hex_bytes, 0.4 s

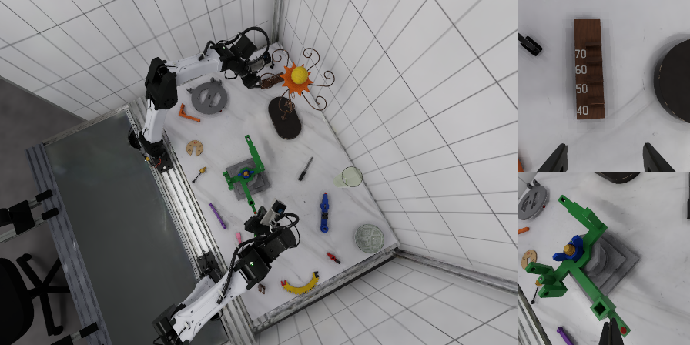R 7 775 3, -3 70 72, 85 39 -35, 0. L -12 892 582, 49 86 13, 36 -6 -93, 60. Camera 976, 0 98 17, 100 0 0

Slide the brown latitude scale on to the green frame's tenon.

7B493F6AA94E8D761BFFF8467D58F482D804819655
